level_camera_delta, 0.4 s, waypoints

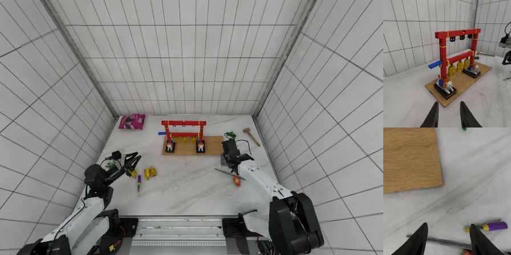R 215 714 357, 18 85 50, 98 -11 -16, 53. L -274 607 324, 67 4 74, 74 -1 -67, 29. Camera 794, -1 77 64, 100 1 0

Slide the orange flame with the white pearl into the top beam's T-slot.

R532507421447466504501 L500500500500500500501
